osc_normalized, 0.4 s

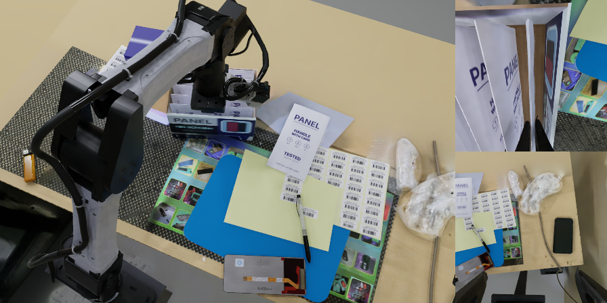R 274 -271 307, 48 1 -88, 2 -100 0, 92. L 401 225 86, 0 1 -100, -90 -43 -1, 4. Camera 69 -6 780, 35 20 -92, 50 -87 0

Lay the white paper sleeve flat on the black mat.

[0.000, 0.000, 0.000, 0.000, 0.000, 0.000, -1.00, -0.027, -0.002, 0.197, -0.001, -0.111, 0.001, 1.00]
